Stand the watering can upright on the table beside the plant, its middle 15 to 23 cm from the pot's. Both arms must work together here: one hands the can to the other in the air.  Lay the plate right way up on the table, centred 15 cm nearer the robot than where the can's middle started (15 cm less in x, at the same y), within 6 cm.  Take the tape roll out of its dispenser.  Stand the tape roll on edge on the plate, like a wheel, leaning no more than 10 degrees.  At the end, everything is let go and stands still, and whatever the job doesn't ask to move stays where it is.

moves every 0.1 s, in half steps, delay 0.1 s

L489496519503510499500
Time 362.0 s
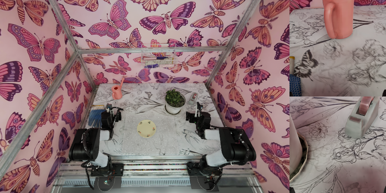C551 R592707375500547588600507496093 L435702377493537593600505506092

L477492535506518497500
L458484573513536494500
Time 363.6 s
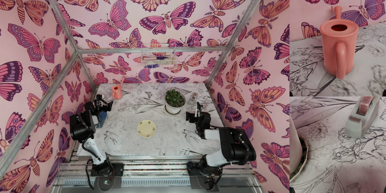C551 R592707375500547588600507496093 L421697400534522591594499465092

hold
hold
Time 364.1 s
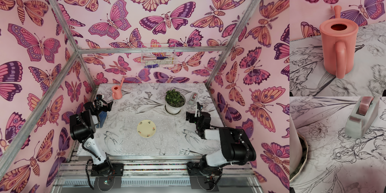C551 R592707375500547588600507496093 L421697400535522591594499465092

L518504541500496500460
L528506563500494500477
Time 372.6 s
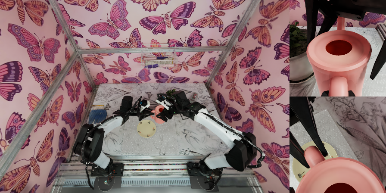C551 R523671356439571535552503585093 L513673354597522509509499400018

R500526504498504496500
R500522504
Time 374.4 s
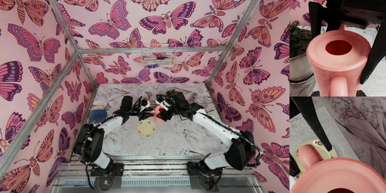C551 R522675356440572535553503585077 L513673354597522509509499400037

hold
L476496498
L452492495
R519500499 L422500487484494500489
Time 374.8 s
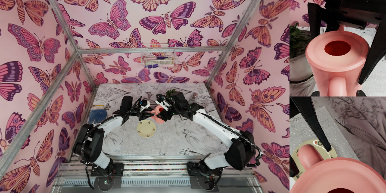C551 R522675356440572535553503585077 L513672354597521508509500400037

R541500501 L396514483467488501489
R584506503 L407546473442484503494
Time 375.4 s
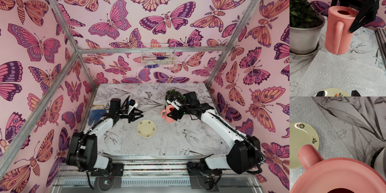C551 R544679360444574537558503582077 L494676352596525515522472406027

R623524479505476503490 L445572470409472500500
R617530478505476503490 L446574469408470499500
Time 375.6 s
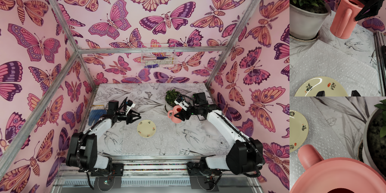C551 R557682360444574538558502582077 L490680351595528517528456415027

R610542478504474505490 L446576466405470500500
R566570478500476504490 L444580465405470500500
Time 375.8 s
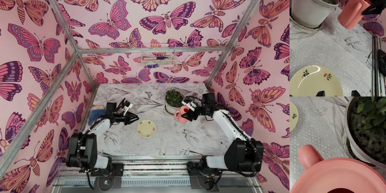C551 R569684361444573538557501582077 L486684350593531518534441427027

R526586483501478505490 L444584465403470499500
R492576486501480505490 L445586463402470501500
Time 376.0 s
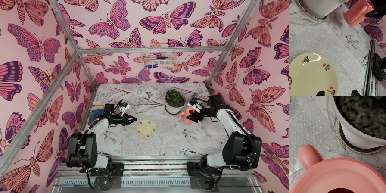C551 R577691360443574536555502584077 L482688349592534519538429441027

R488558500506486506490 L446586462402470501500
R490538508509490505490 L452576463409474500500
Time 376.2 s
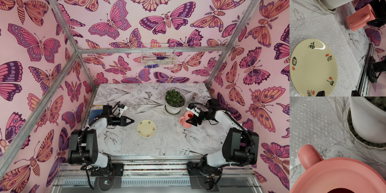C551 R577698358441575531551504586077 L477693348591537518542418460027

R492530507508494507490 L457566466418476501500
R491516504506496506490 L468550472434482501500
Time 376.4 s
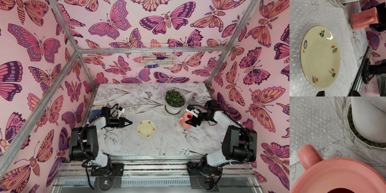C551 R576702359441574532550502587077 L474698347590541517544413479027

R490504501505496507490 L476538474446486501500
R492502498501496505490 L484526479460490502500
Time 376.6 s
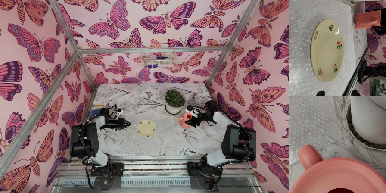C551 R576703359440573533549500587077 L471701346589543516544411491027

R492502493497498505490 L489520482469494501500
R492502493497498505490 L494516483476494502500
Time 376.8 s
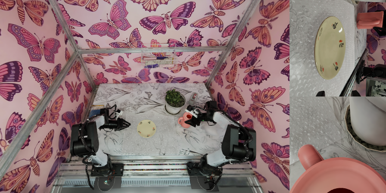C551 R576703360440573534549499587077 L471702345589544515545411497027

R491502492497498505490 L493516484478496501500
R492502493497498505490 L493516484478496501500
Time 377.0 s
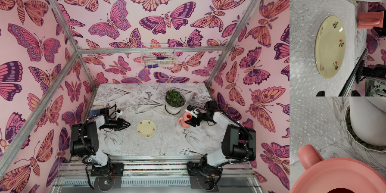C551 R576703360440572534549499587077 L470702345589544515545411498027

R495502493495498504490 L493516484481496501500
R497502494 L495514488484496500500
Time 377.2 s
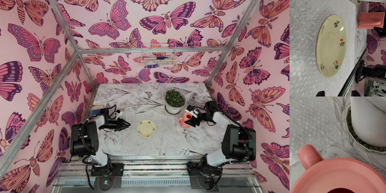C551 R576703360439572534548500587077 L470702345588545514545411500027

R498502496 L498510492488498500500
L500506493491500499500
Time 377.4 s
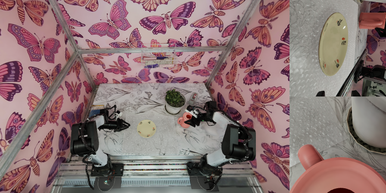C551 R575703360438571533548501588077 L470703344588545513545411504027

L500504496
hold
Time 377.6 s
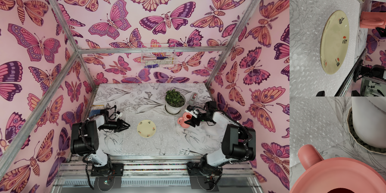C551 R575703360438571533548501588077 L470704343588545512545411507027

hold
L500498504
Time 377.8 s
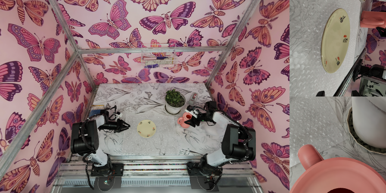C551 R575703360438571533548501588077 L470704343588545511545411508027

hold
hold
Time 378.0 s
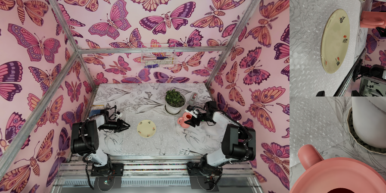C551 R575703360438571533548501588077 L470704343588545512545411508027

hold
hold
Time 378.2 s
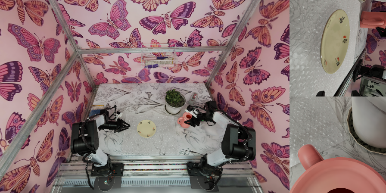C551 R575703360438571533548501588077 L470704343588545512545411508027

R501500498500500500516 L518510501
R501500498500500500516 L533518503
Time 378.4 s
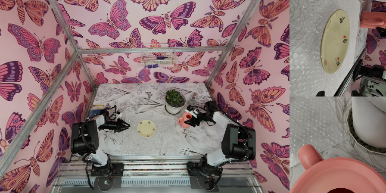C551 R575703360438571533548501588078 L470704343588546512545411508027

R501500498500500500513 L552532502
R502498504 L563540502
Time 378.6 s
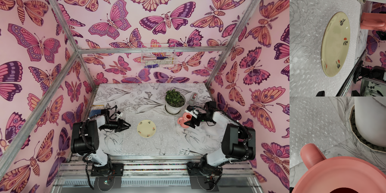C551 R575703359438572531548503588092 L472705344588545512545411507027

R501472505 L552536507
R500448507 L535532516504494500500
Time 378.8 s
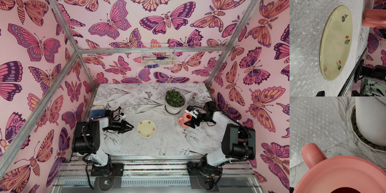C551 R575704358438572531548504588092 L477709342589545509545411507027

R500398507505500499500 L520532517504494500500
R502356508508500498500 L517534510
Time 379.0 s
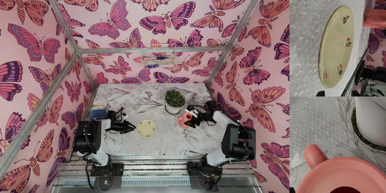C551 R575701359437572530548505588092 L479711343589545510545411508027

R517358522504520498500 L518534506
R531388530497540498500 L515532502
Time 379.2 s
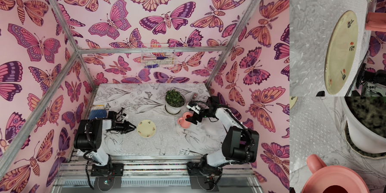C551 R576689362438571534548500588092 L480713344588545511545411508027

R546446543487560499500 L511522502
R560480560484574500500 L507514500
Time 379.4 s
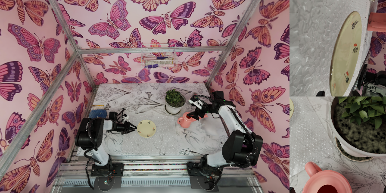C551 R577681364442571539555500583092 L481716344588545512545411509027

R571492576488584500500 L506506497
R579490595495588497500 L507506492
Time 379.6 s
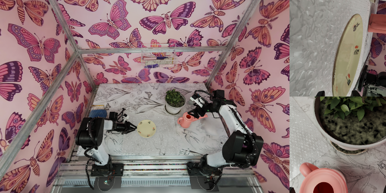C551 R581681367448574542568505573092 L481716345588545512545411508027

R580488605499590495500 L508506491
R580488609501592494500 L508506491
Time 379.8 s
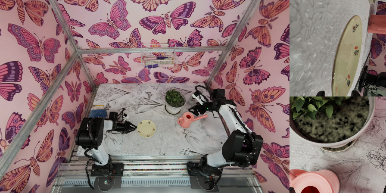C551 R586682372459577549581507557092 L481716345588545513545411507027

R575490609503592495468 L504504493
R569490608504592493468 L501502498
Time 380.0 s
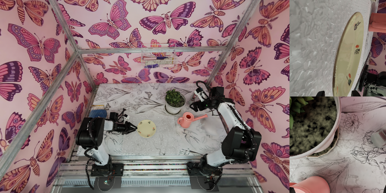C551 R591683379471580553592507539085 L482717344588545512545411508027

R564494609504594493484
R560496607505594491500
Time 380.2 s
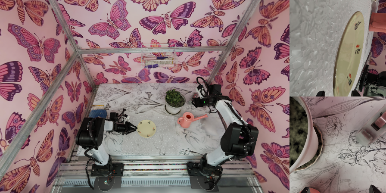C551 R594685386484582555598506520061 L482717344588545512545411508027

R557500605507594492500
R554502601508596491500
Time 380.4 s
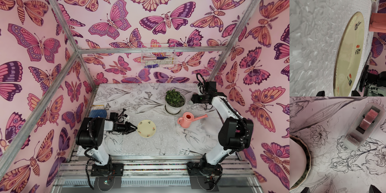C551 R597687393497584555600504500061 L482717344588545512545411507027

R550502589508588491500
R547500574507582492500
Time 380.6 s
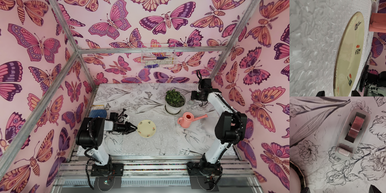C551 R599689401509584553598502480061 L482717344588545512545411507027

R541498549506566494500
R537494536506554494500
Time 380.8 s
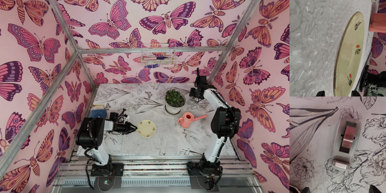C551 R601691407519584550593501463061 L482717344588545512545411507027

R527490518506536494500
R519486511506522494500
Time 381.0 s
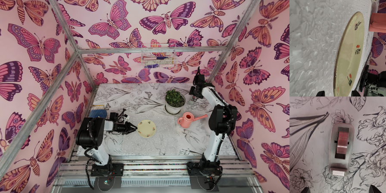C551 R603691409525584547588500453061 L482717344588545512545411507027

R515486506507514495500
R513484510508510493500
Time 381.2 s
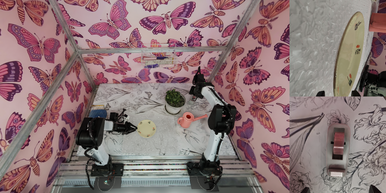C551 R603692409527585545586499449061 L482717344588545512545411507027

R511484513510508494500
R511484513510508494500
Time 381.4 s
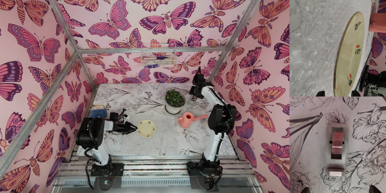C551 R604692409528585545586499448061 L482717344588545512545411507027

R506484513509506496500
R505486512508504498500
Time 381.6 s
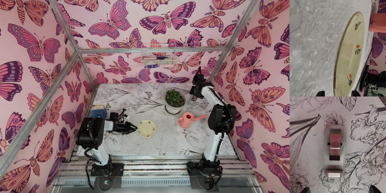C551 R604691409530584545585498447061 L482717344588545512545411507027

R501488510506502497500
R500492507
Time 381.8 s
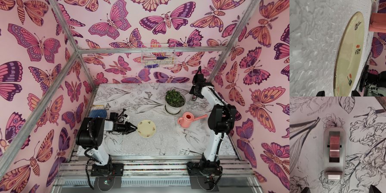C551 R605691409531583546584498446061 L482717344588545512545411507027

R500494504
R501496503
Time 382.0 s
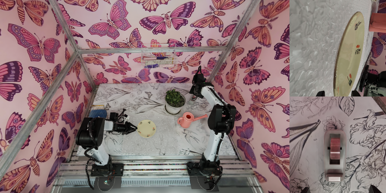C551 R605690410532582547584498446061 L482717344588545512545411507027

hold
hold
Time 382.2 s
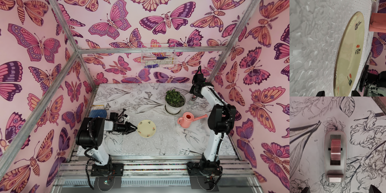C551 R605690410532582547584499446061 L482717344588545512545411508027

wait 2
R505520512499500502480
R510540522499500502480
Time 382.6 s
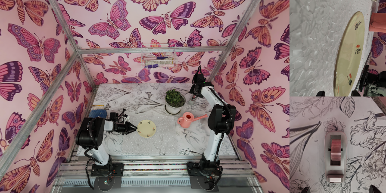C551 R605690410532582548584499446056 L482717344588546512545411508027

R516568540499502502490 L507504500
R518594548 L513508501
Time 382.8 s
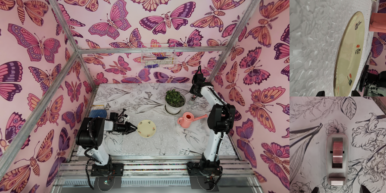C551 R605691412532581548584499446042 L482717344588546512545411508027

R522588545497504501500 L521508503
R522568538 L523506509
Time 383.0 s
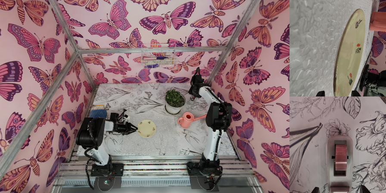C551 R606699416533582547583498445042 L483717343588545511545411507027

R520544533 L521506512
R520532530 L521506512
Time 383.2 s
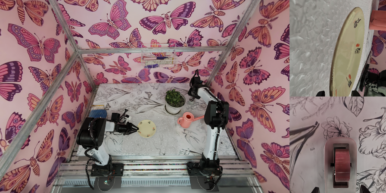C551 R607705418533583545583498444042 L485717344588545511545411506027

R522534526 L519508511
R519540523 L521508512
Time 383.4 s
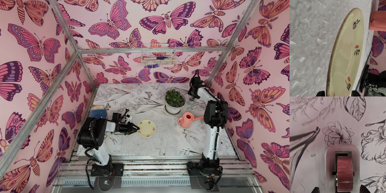C551 R608706421533582547582499443042 L487717344588545511545411506027

R514536513 L515506511
R508524507 L507506511
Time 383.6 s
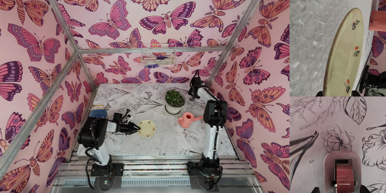C551 R610709422534582547582499443042 L488718344588545511545411507027

R503514502 L502504508
R503512502 L500504507
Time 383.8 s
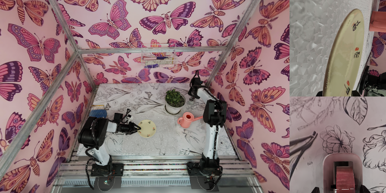C551 R610710423534582547582499443042 L489718344588546511545411507027

R504512500 L500504507
R504512500 L501504505
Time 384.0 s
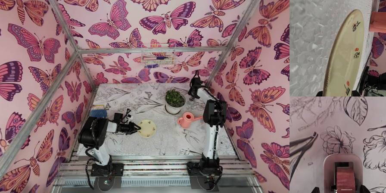C551 R610710423534581547582499443042 L489718344588546512545411507027

R503512499 L501504505
R501512498 L501502503
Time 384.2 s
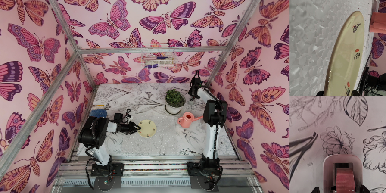C551 R610710423534582547582499443042 L489718345588545512545411507027

R498508499
R498504499
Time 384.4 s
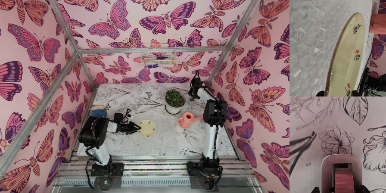C551 R611711423533582547583499444042 L489718345588545512545411507027

hold
hold
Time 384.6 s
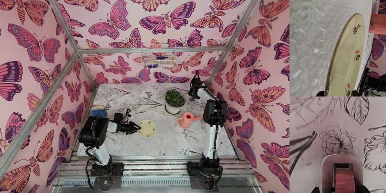C551 R610711423533582547583499444042 L489718345588545512545411507027

R504502498500500500493 L500500500500500500494
R506502494500500500493 L500500500500500500494
R506502494500500500462 L500500500500500500476
